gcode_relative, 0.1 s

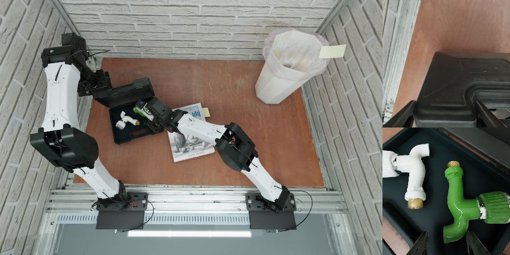R 357 219 42, 34 58 -74, 86 -51 0, 43. L 404 387 219, 23 8 -97, 31 -95 0, 73. Camera -12 37 844, 38 -1 -92, 0 -100 2

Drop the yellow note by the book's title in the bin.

T1 G91 G1 X-9.2 Y-9.0 Z7.6 A-0.1 B0.0 C0.3 S55.4
T2 G91 G1 X0.0 Y0.0 Z0.0 A0.0 B0.0 C0.0 S70.5
